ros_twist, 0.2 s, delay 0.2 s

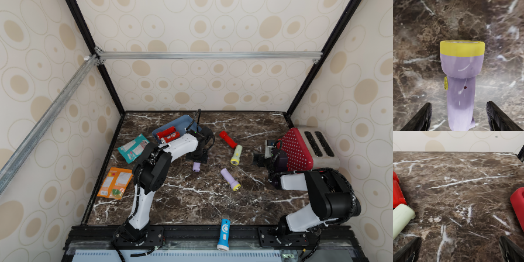R 381 -296 69, 88 -1 -48, 0 -100 2, 93. L 348 60 46, 16 -2 -99, -16 -99 -1, 63. Camera -124 68 879, 63 -1 -78, 0 -100 1

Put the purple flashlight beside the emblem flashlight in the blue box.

right_twist: {linear: {x: 0.000, y: 0.000, z: 0.000}, angular: {x: 0.00, y: 0.00, z: 0.00}}
right_gripper: {position: 0.093}
left_twist: {linear: {x: 0.002, y: 0.000, z: -0.025}, angular: {x: 0.00, y: 0.00, z: 0.00}}
left_gripper: {position: 0.064}
